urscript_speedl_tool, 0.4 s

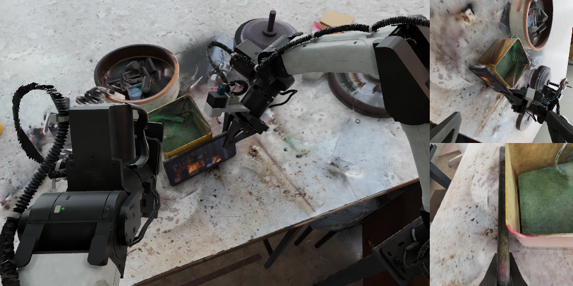R 25 608 376, -58 61 -54, -48 28 83, 9. L -110 444 240, 1 75 66, 11 -66 74, 94. Camera 662, 0 85 52, 100 0 0

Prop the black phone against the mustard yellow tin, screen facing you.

speedl(in_tool([0.035, 0.001, -0.023, -0.02, 0.05, -0.07]), a=5) # right
rq_move(136) # right
speedl(in_tool([0.000, 0.000, 0.000, 0.00, 0.00, 0.00]), a=5) # left
rq_move(0) # left
